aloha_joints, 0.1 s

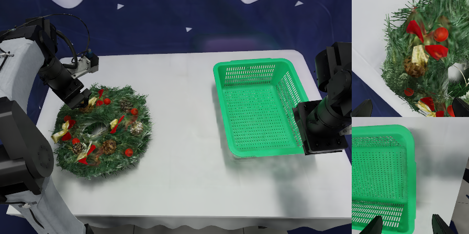R joints -5 77 77 -80 7 80, 246 -271 209, 16 -13 -98, -99 -8 -15, 56. L joints 14 114 103 -68 1 55, 417 328 146, 20 4 -98, -65 -74 -16, 92. Camera 3 5 701, 52 3 -85, 2 -100 -3
[0.237, 1.986, 1.803, -1.179, 0.011, 0.962, 1.00, -0.089, 1.351, 1.352, -1.397, 0.115, 1.404, 0.61]

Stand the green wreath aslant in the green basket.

[0.238, 1.983, 1.792, -1.173, 0.009, 0.960, 1.00, -0.089, 1.351, 1.352, -1.396, 0.116, 1.405, 0.60]
